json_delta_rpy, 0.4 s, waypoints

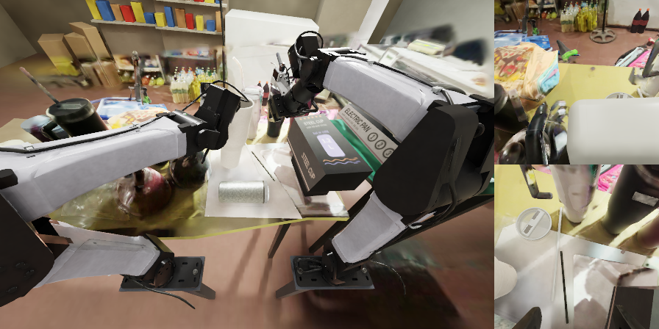R 414 -105 248, 54 22 -81, 37 -93 -1, 62. L 363 128 245, 85 28 -45, 25 -96 -14, 15. Camera -80 9 567, 65 -1 -76, -1 -100 1

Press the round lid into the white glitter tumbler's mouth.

{"right": {"position": {"x": 0.0, "y": -0.3, "z": 0.1}, "grip": 0.67}, "left": {"position": {"x": -13.3, "y": 3.0, "z": 65.2}, "rotation": {"roll": -5.0, "pitch": -6.5, "yaw": -1.4}, "grip": 0.00}}
